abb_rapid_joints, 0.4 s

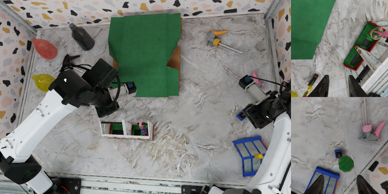R joints -31 94 83 -71 -13 -66, 297 -438 150, 24 13 -96, 58 -81 4, 55. L joints -40 119 117 -84 3 26, 309 31 165, 4 -10 -99, -91 -41 1, 31. Camera 146 -210 844, 27 18 -95, 4 -98 -17
T_ROB_R: MoveAbsJ [-31.0,94.2,82.9,-70.8,-13.1,-65.9], vmax, fine, tool0;
T_ROB_R: g_MoveTo 54.9;
T_ROB_L: MoveAbsJ [-39.7,118.7,117.1,-83.7,2.9,25.7], vmax, fine, tool0;
T_ROB_L: g_MoveTo 31.2;

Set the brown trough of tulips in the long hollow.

T_ROB_R: MoveAbsJ [-31.7,102.1,89.7,-74.8,-12.0,-76.3], vmax, fine, tool0;
T_ROB_R: g_MoveTo 55.5;
T_ROB_L: MoveAbsJ [-32.3,111.5,107.1,-76.5,1.8,18.5], vmax, fine, tool0;
T_ROB_L: g_MoveTo 34.9;
